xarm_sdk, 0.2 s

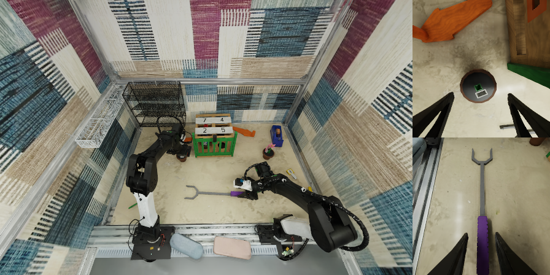R 186 -132 54, 4 69 -72, 100 -7 -2, 46. L 422 200 83, 25 -7 -97, -21 -98 2, 90. Camera -124 30 897, 64 1 -77, -1 -100 -2
right.set_servo_cartesian([186.2, -131.6, 54.3, -178.4, -43.8, 84.7])
right.set_gripper_position(419)
left.set_servo_cartesian([422.3, 200.2, 83.3, 178.6, -14.9, -11.5])
left.set_gripper_position(827)

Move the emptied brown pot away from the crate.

right.set_servo_cartesian([186.2, -131.6, 54.3, -178.3, -43.8, 84.6])
right.set_gripper_position(423)
left.set_servo_cartesian([428.7, 201.8, 67.9, 179.7, -15.3, -8.9])
left.set_gripper_position(835)
